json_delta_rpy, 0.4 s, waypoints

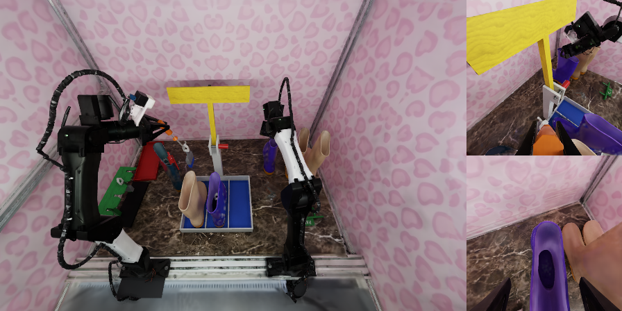R 520 -275 280, 63 -24 -73, -36 -93 0, 78. L 352 157 482, 55 -74 -39, -80 -60 1, 20. Camera -112 -82 889, 63 1 -78, -1 -100 -2

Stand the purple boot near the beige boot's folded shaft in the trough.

{"right": {"position": {"x": 27.7, "y": -11.8, "z": -32.5}, "rotation": {"roll": 0.7, "pitch": 2.9, "yaw": 0.5}, "grip": 0.71}, "left": {"rotation": {"roll": -0.1, "pitch": 0.0, "yaw": -0.1}, "grip": 0.00}}
